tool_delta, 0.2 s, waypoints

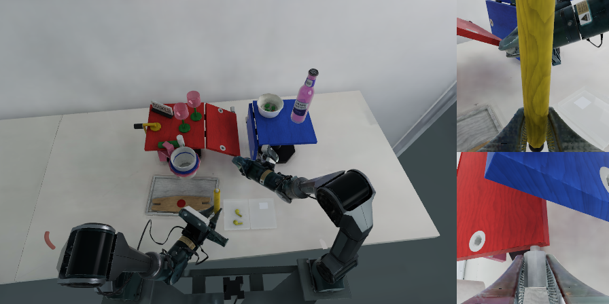R 42 806 482, -64 38 67, 54 84 3, 18. L -28 782 292, 54 27 80, 83 2 -56, 17. Camera 916, 1 84 54, 100 -1 0

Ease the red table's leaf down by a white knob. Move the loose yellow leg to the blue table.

R470513531494501494482 L505515480488502501483
